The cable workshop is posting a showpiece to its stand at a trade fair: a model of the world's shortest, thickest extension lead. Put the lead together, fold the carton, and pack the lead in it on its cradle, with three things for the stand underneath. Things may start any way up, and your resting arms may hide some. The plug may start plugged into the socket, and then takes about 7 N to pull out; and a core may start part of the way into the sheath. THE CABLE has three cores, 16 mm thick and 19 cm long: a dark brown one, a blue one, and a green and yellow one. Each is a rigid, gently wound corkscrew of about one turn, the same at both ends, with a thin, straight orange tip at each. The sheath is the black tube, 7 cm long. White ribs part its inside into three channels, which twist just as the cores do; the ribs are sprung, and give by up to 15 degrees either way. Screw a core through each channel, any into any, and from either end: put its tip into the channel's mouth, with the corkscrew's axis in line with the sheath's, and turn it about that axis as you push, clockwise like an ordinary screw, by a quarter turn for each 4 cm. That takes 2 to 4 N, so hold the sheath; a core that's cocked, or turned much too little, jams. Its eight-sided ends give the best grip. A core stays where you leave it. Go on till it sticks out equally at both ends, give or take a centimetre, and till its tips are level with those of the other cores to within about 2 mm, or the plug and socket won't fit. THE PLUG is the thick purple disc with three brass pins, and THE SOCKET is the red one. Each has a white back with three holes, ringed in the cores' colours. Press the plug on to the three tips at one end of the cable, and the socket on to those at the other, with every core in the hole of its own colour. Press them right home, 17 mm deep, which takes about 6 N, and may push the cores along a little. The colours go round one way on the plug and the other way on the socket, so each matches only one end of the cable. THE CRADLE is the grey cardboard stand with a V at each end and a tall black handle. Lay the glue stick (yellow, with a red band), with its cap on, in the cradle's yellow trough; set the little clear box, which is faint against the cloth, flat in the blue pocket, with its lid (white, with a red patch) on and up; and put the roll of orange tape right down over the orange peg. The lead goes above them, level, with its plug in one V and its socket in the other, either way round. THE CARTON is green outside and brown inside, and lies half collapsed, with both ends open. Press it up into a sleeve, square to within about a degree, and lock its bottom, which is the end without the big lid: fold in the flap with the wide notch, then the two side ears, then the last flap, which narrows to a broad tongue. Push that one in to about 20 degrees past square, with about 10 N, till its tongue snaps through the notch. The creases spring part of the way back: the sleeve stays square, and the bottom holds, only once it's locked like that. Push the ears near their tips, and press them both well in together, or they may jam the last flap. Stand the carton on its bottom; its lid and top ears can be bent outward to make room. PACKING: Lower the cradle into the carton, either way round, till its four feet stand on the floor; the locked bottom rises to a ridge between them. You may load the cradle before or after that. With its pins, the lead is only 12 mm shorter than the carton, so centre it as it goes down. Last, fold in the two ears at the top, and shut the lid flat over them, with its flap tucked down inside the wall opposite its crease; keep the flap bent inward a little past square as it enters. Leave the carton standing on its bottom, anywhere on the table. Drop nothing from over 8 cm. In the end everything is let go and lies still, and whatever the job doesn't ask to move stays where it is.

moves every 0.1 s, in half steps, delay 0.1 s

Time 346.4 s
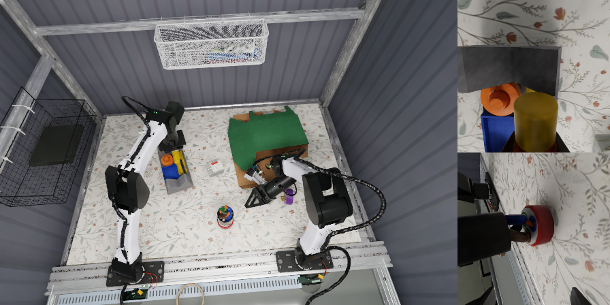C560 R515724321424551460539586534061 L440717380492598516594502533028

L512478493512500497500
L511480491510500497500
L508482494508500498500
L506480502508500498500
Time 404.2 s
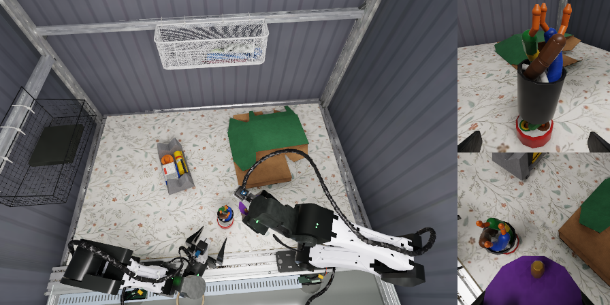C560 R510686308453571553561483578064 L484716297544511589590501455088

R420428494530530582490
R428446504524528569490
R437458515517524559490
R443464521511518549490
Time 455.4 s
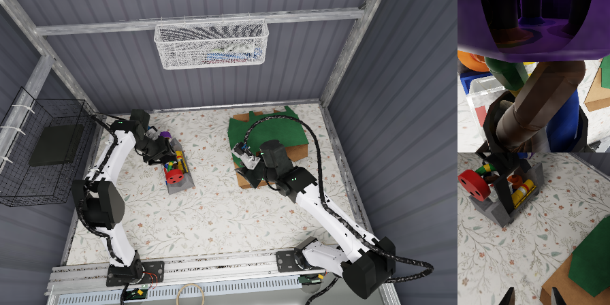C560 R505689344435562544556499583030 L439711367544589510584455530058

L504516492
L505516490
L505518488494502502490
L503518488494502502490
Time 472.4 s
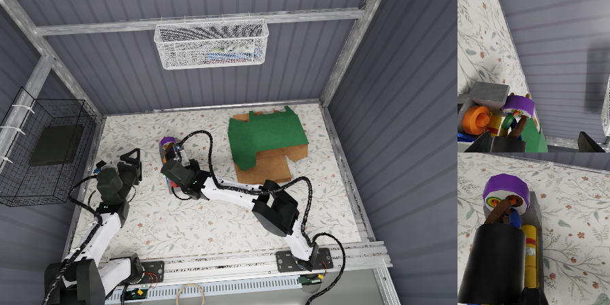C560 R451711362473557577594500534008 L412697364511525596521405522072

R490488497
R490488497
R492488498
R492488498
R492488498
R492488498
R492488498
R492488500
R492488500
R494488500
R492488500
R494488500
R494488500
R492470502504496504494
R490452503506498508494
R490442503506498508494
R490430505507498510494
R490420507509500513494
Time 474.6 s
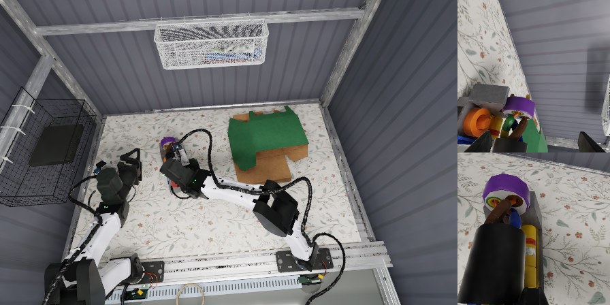C560 R452710361474559576594496535008 L412697364511525596521405522072

R483392511515504527494
R483392513515504529494
R483394513517504529494
R481400513515502529494
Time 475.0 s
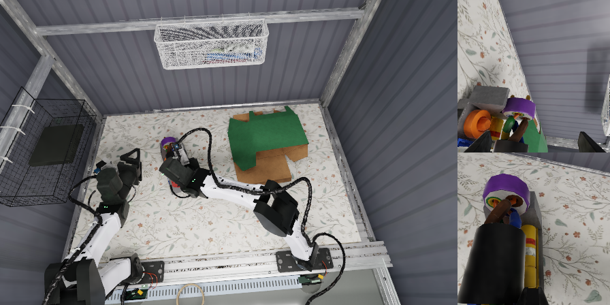C560 R452709361474560576594496535008 L412697364511525596521405522072

R479406511515502527494
R479412511515502527494
R477418511513500527494
R479420511513502527494
R479420511513502527494
R477420511513500527494
R479420511513502527494
R477418511513500527494
R478418509513500527494
R477418511513502527494
R477420511513500527494
R477418511513500527494
R477420511513502527494
R478418509513500527494
R477418511513500527494
R477420511513502527494
R477420511513500527494
R500500500500500500494
hold
hold
hold
R498498500
R500500500
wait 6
R504486498
R508470494500500504494
R516452493500498508494
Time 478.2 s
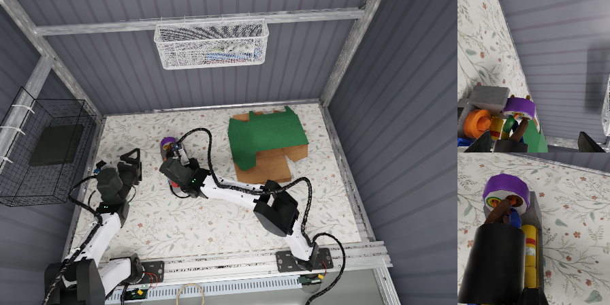C560 R452709361474560576594496535008 L412697364511525596521405522072

R522432491499498510494
R533394490501498512494
R539356488503500514494
R528362493507500516494
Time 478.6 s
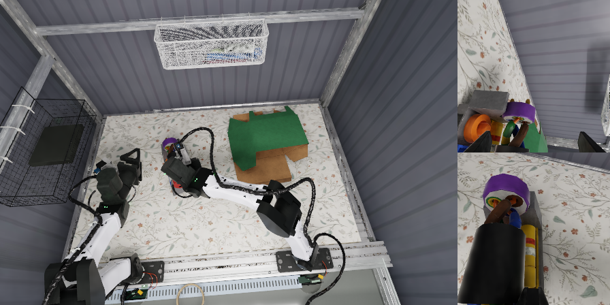C560 R456708359475563573593494537008 L412697364511525596521405522072

R541360490509502518494
R551356489511504523494
R540362494513506527494
R532366502517508529494
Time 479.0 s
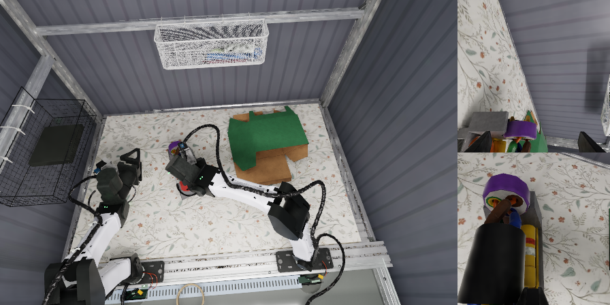C560 R464704355479569569591489539008 L412697364511525596521405522072

R536368502520510535494
R550374495522512537494
R565374489522514537494
R569366492524516539494
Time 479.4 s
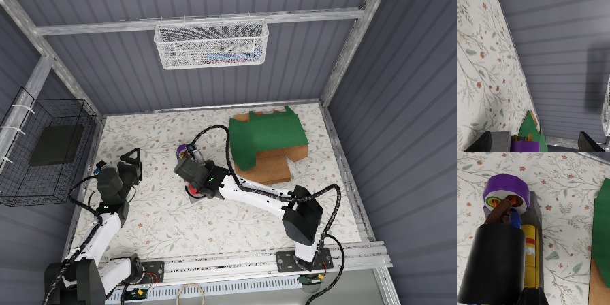C560 R473703350481570568591487539008 L412697364511525596521405522072

R566366495526516539494
R572376494526518537494
R550388505526518535494
R552394503524518533494
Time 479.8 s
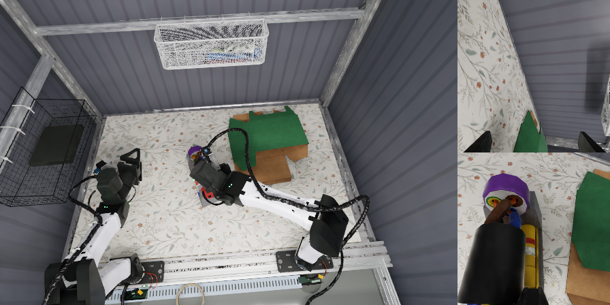C560 R485698345481569570592488537008 L412697364511525596521405522072

R556398501524518533494
R570400496524520533494
R581396492524520533494
R581396492526520533494
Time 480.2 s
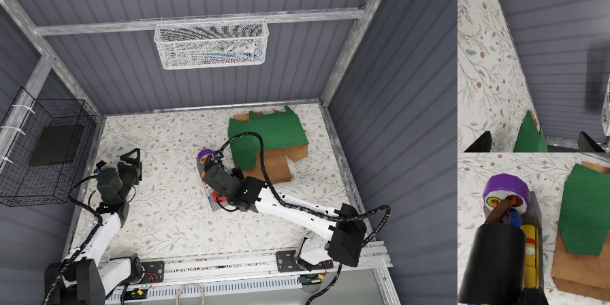C560 R496696341482569570593488536008 L412697364511525596521405522072

R576400494526520533494
R578408494524520531494
R578416494523522529494
R578420494523522527494
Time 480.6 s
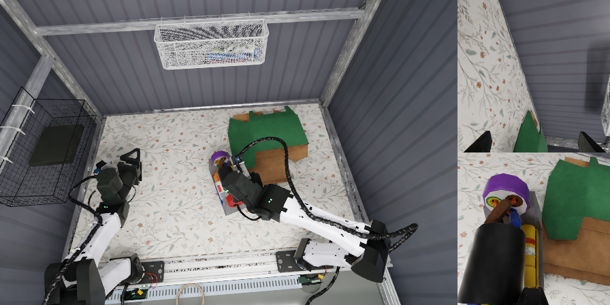C560 R509693336482568571594490533008 L412697364511525596521405522072

R579426492521520527494
R583430492521518527494
R576432494521518527494
R574436496519516525494
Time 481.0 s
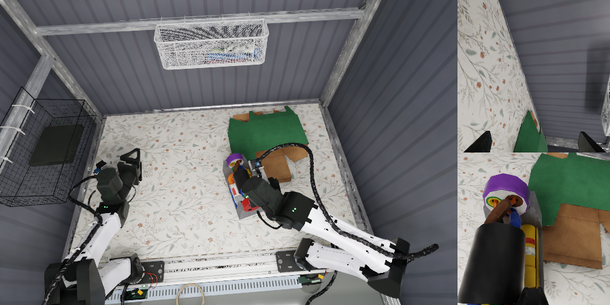C560 R524692331485567573596491528008 L412697364511525596521405522072

R570440496519514525494
R570444498519514523494
R572448498519514521494
R570450500519514521494
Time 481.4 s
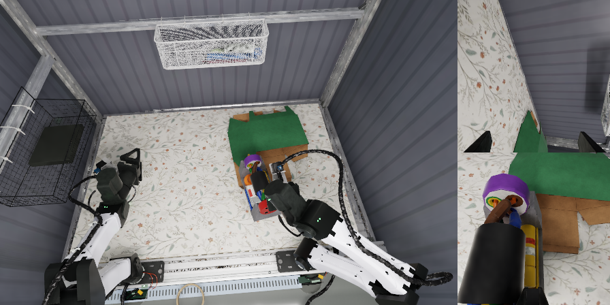C560 R538691328489566574597491522008 L412697364511525596521405522072

R548450505519510521494
R538450506519506521494
R532448510521504521494
R529446512523504523494
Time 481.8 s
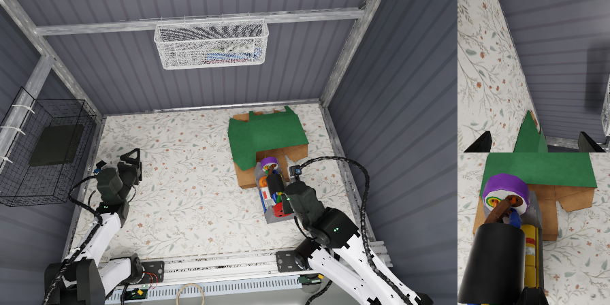C560 R549693326495568573599492515008 L412697364511525596521405522072

R527442513525502521494
R517440515527498519494
R509440520529494518494
R505438522529492518494
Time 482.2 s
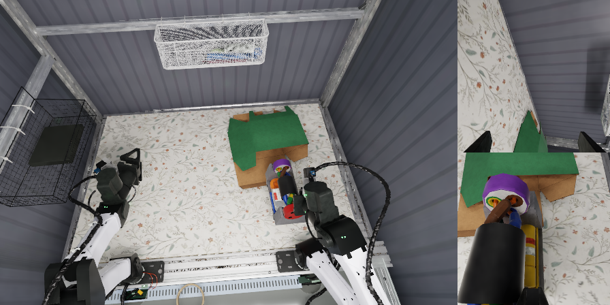C560 R559694324499569572600494507008 L412697364511525596521405522072

R503436524531492516494
R503432526533492514494
R501430528535490512494
R500432530535488512494
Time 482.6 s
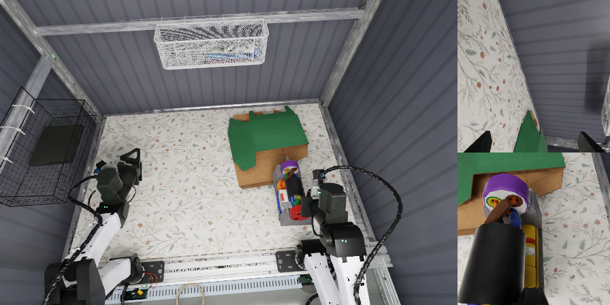C560 R564695323502570571600496502008 L412697364511525596521405522072

R500432530536488510494
R502434532536486510494
R500436534534484510494
R504438534534484508494
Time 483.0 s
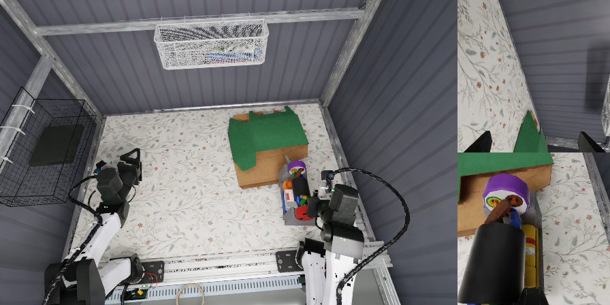C560 R570695322504570572600498496008 L412697364511525596521405522072

R504438534532482506494
R506436532534480504494
R508432532536480502494
R514428533538480500494
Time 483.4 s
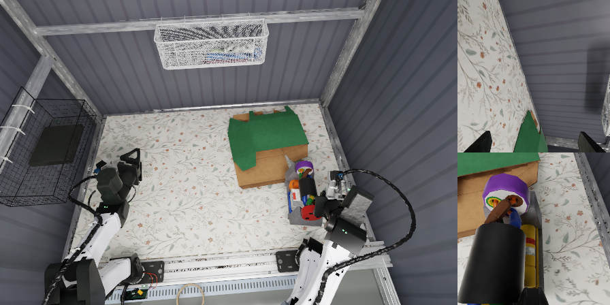C560 R577697322506571570600501491008 L412697364511525596521405522072

R516422533538480498494
R526420531540482496494
R536416532540482492494
R548414533541484488494
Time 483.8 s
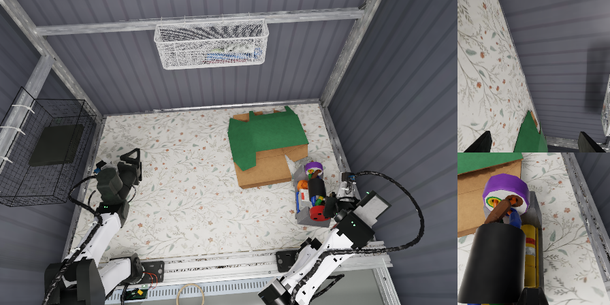C560 R585698321508571570599502486008 L412697364511525596521405522072

R556412535541484484494
R550414539543482484494
R542432540543482486494
R532446542541480488494
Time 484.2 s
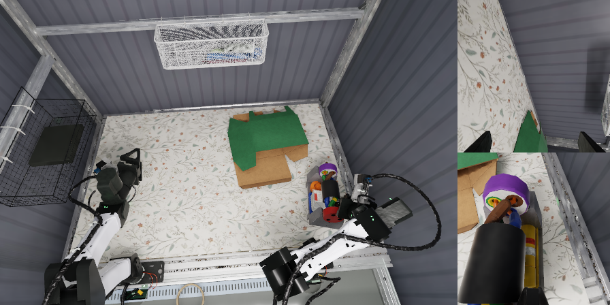C560 R597699320511571570598501483008 L412697364511525596521405522072

R520454541541480490494
R510460541538482496494
R502466538536482500494
R500462538536484500494
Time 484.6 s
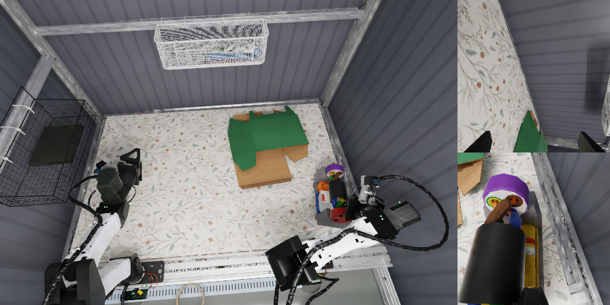C560 R602702320513570571599498484008 L412697364511525596521405522072

R498458540536484500494
R496456540536484498494
R494450540536484500494
R492452538536484500494
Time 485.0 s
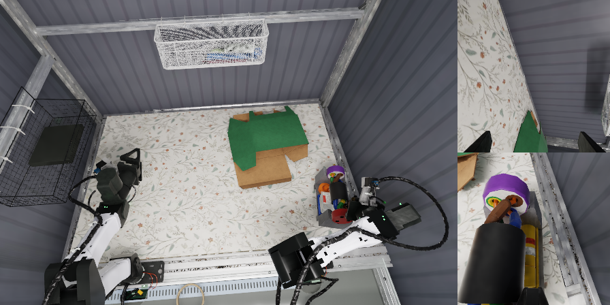C560 R604705321513570571599497485008 L412697364511525596521405522072

R494452538536486502494
R492452538538486502494
R488448537536486502494
R486446535536486502494
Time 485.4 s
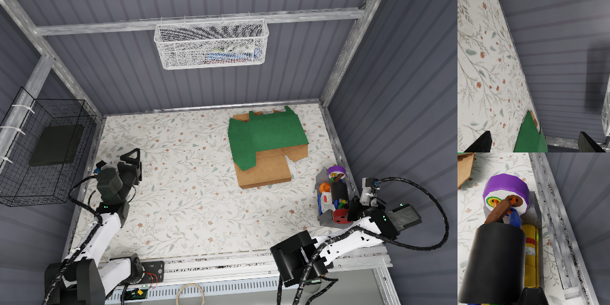C560 R606706321513569572599498485008 L412697364511525596521405522072

R484444533532486502494
R482442531532486502494
R482442531532486502494
R482442531532488502494
R482442533532488502494
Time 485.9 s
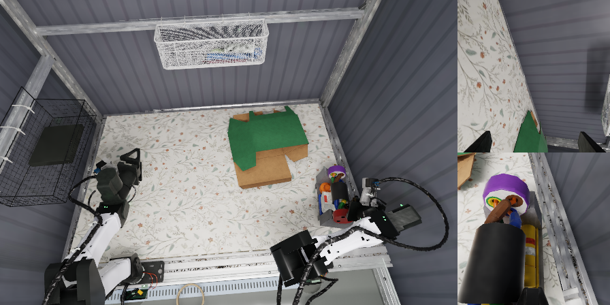C560 R606706321513568572599497485008 L412697364511525596521405522072

R482442531532488502494
R482442531532488502494
R482442531532488502494
R482442531532488502494
R482442531532488502494
R482444531530488502494
R482446531530488504494
R484450529528488503494
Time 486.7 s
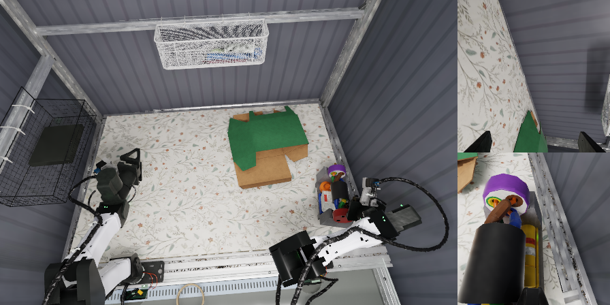C560 R605705322513566574599497485008 L412697364511525596521405522072

R485454527526488503494
R487456527524488501494
R487456525524488501494
R487456525524488501494
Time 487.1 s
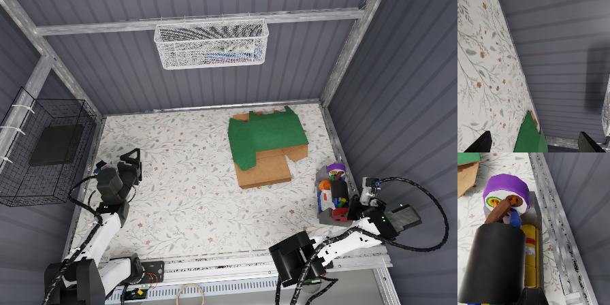C560 R605705322513566574599498485008 L412697364511525596521405522072

R487456525522488501494
R487456525522488501494
R487456525522488501494
R487456525522488501494
R487456525522488501494
R487460523522490503494
R485468521520490503494
R485480517516492505494
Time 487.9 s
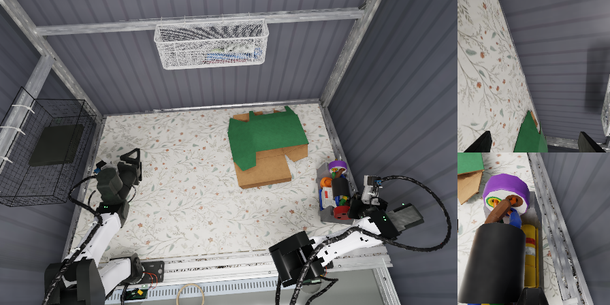C560 R605701324512562577599497487008 L412697364511525596521405522072

R487484513512492505494
R489486511512494503494
R489486511512494503494
R489486511510494503494
R489486511510494503494
R489486511510494503494
R489486511510494503494
R489486509510494503494
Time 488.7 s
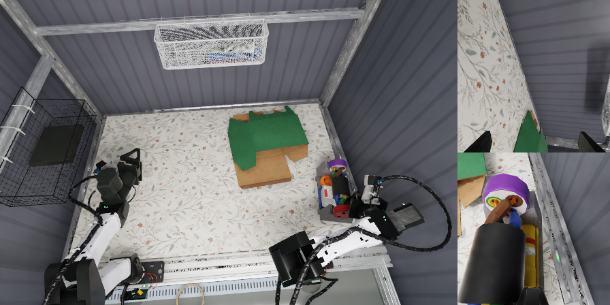C560 R605701324511562578599498487008 L412697364511525596521405522072

R491488510510494503494
R494488508510494503494
R491490510508494502494
R492490508508494500494
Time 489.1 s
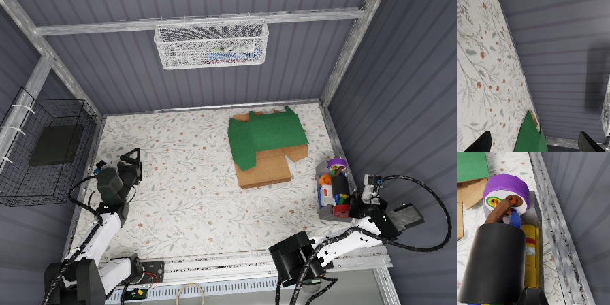C560 R604700324510561579599499488008 L412697364511525596521405522072

R494492508506494500494
R494492508506496500494
R494492508506496500494
R494492508506496500494
R494492506506496500494
R494492506506496502494
R494492506506496502494
R494504506506496500494
R496514508508496498494
R496530508508496498494
R492548506506496502494
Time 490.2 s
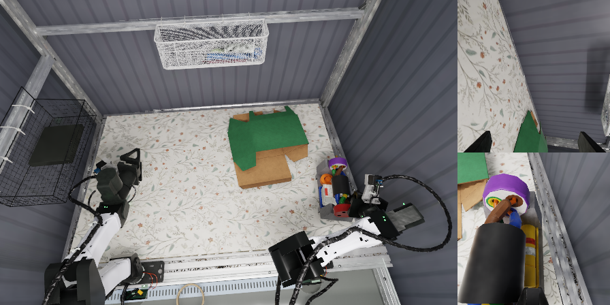C560 R605700325512559580599496488008 L412697364511525596521405522072

R488546503504496506494
R488542503504496506494
R492536506506496504494
R492536506506496504494
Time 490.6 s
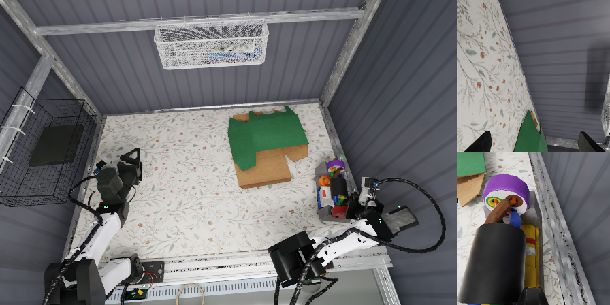C560 R605706325512559580599496488008 L412697364511525596521405522072

R490536505504496506494
R490534505504494506494
R490534505504496506494
R490530503504496508494
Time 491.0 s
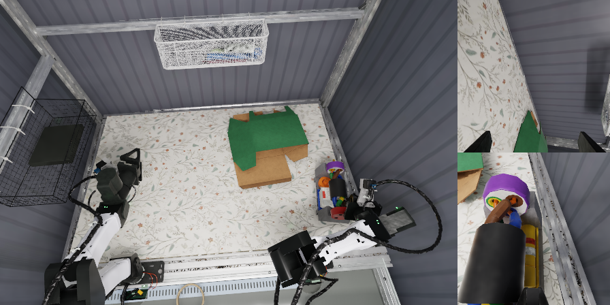C560 R606709325512559580599496488008 L412697364511525596521405522072

R486528503504496508494
R488528503504496508494
R486526505504494508494
R486526503504496508494
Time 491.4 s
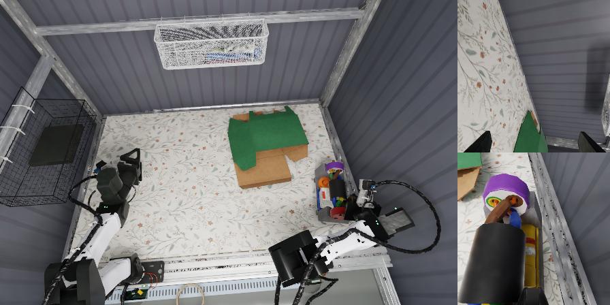C560 R606710325512558580599496488008 L412697364511525596521405522072

R484522501502496508494
R482518501502496508494
R482518501502496508494
R482518501502496508494
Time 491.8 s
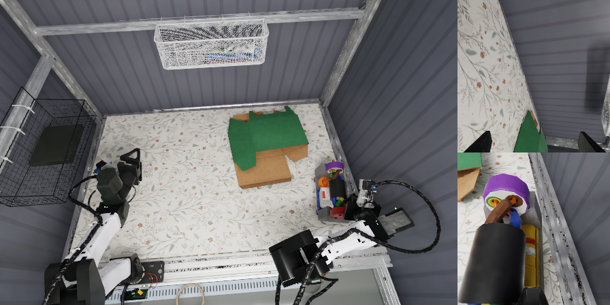C560 R606710325512558581599496488008 L412697364511525596521405523072

R484518499502496508494
R484518499502496508494
R482518501502496508494
R482518501502496508494
R482518501502496508494
R482518501502496508494
R482518501502496508494
R484518499502496508494
R486516499500498508494
R486516499500498508494
R484516499502496508494
R486516499502498508494
R486516499500498508494
R484516501500496508494
R486516499500496508494
R486516499500498508494
R486516499500498508494
R494508500500498504522
R502498498500500500522
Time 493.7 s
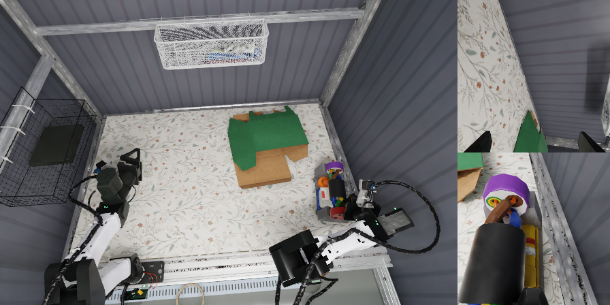C560 R605709326511557581599497489012 L412697364511525596521405523072

R504500498498502498516
R507516490490506499500
R499520478484508505500
R494512470479508511500
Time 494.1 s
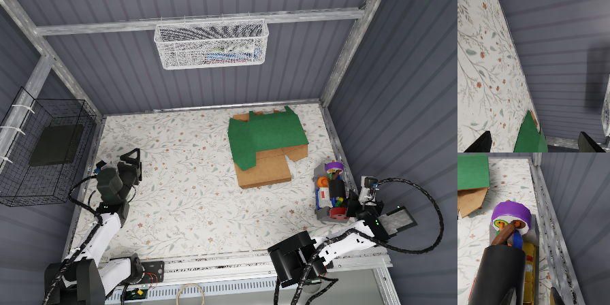C560 R606703328511549586599492492028 L412697364511525596521405523072

R484490467479506511500
R476478465479504511500
R455504486486494503500
R440536507490486495500
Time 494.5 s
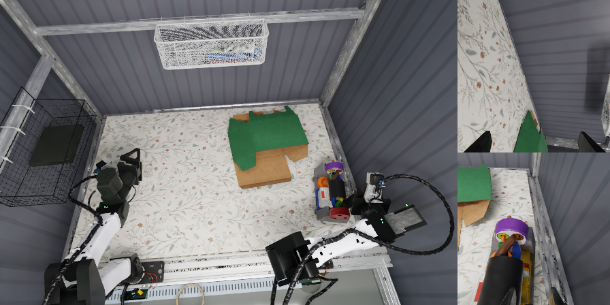C560 R605691327513546588599487493028 L412697364511525596521405523072

R437562523491484487500
R448570531491486482500
R468562534495490476500
R484556535497496472500
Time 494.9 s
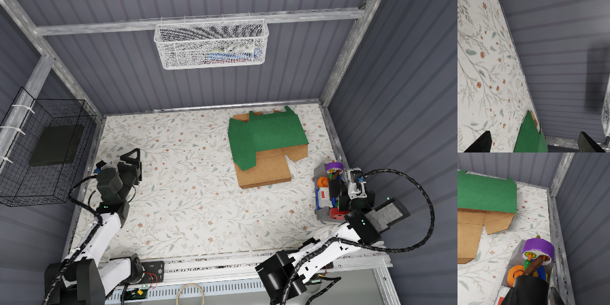C560 R591690334500537593596473511028 L412697364511525596521405523072

R490552540500498468500
R496550544500500466500
R500550546502502464500
R503550550502504462500
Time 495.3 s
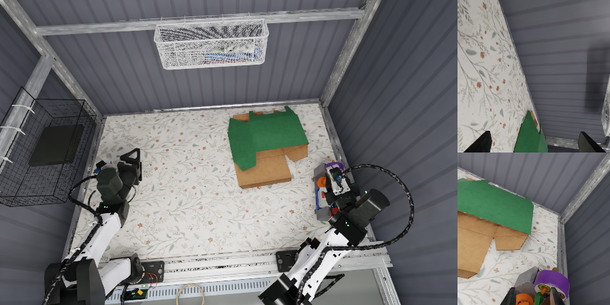C560 R581690342488527596587456523028 L412697364511525596521405523072

R505552552504506460500
R505552556506506458500
R507556556508508456500
R507556558510508454500
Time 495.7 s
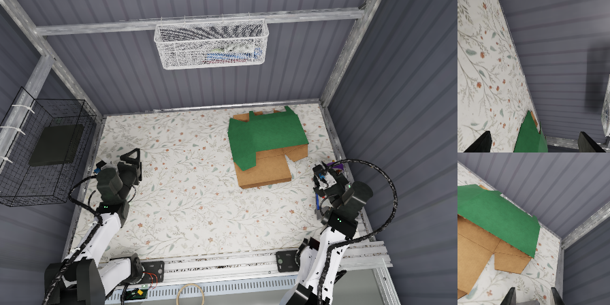C560 R573691350478520595574440530028 L412697364511525596521405523072

R505558558512508453500
R505558558516506453500
R503562556516506453500
R503562554518508453500
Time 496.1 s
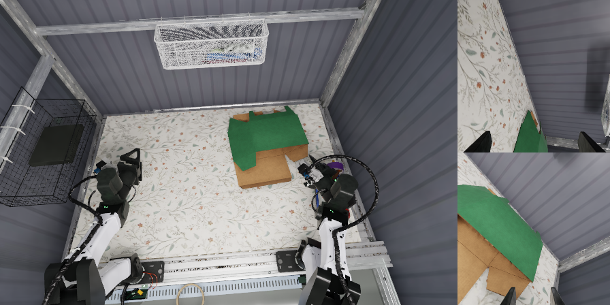C560 R566697359468516593559427533028 L412697364511525596521405523072

R499560550520506453500
R500558546522506455500
R497554548524506457500
R493546550526502457500
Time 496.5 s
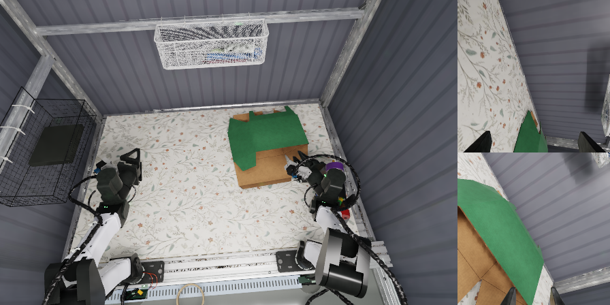C560 R560703367459512590542414530028 L412697364511525596521405523072

R489546552528502457500
R489544554528502457500
R487544557530500456500
R489544554528502457500
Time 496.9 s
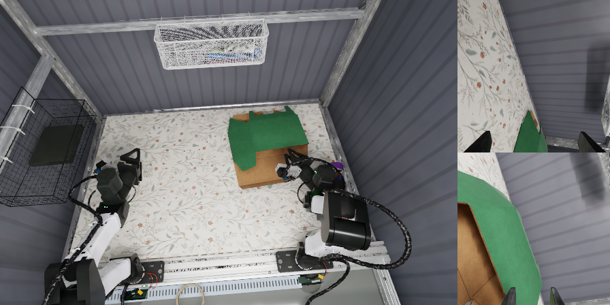C560 R553710375449508586524406523028 L412697364511525596521405523072

R498542544522506465500
R500544536518508469500
R504544530511512473500
R506550530507514476500
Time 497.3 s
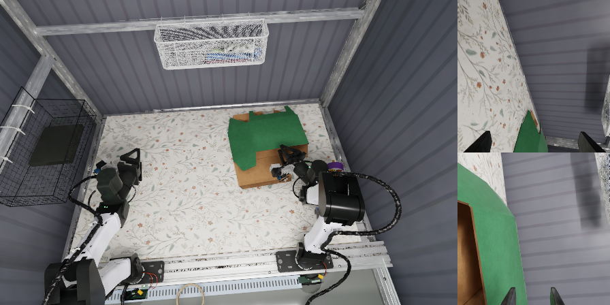C560 R549712380442503581510401511028 L412697364511525596521405523072

R511552527503516480500
R517550521499518484500
R519550519495520486500
R519548519495520486500
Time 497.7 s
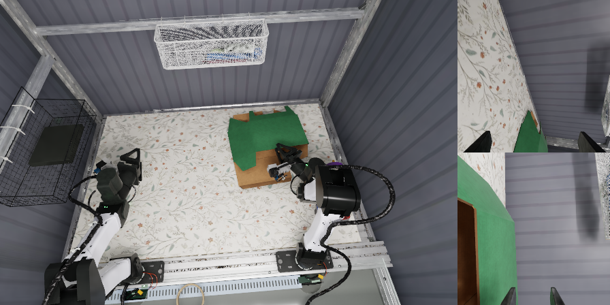C560 R547713383439502579503400505028 L412697364511525596521405523072

R517552521495520488500
R519554517491522489500
R523552513488522491500
R525546511488524493500
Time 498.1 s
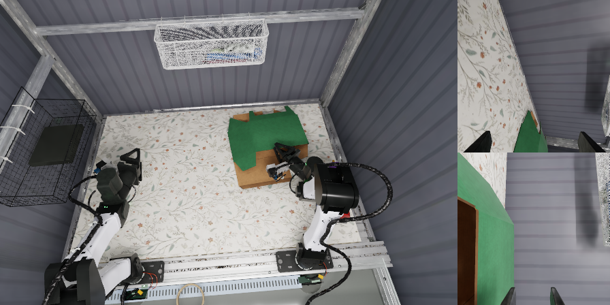C560 R545714384437502578500400502028 L412697364511525596521405523072

R532550510484526495500
R536554508482530495500
R536556506482530495500
R536556506482530495500
R534554506482530495500
R536554506482530497500
R534554506482528497500
R534554506482528497500
R536556506482530497500
R536554508482530497500
R536556506482530497500
R536554506482530495500
R536554506482530495500
R534556506482528497500
R534554506482528497500
R536554506482530497500
R500500500500500500500
hold
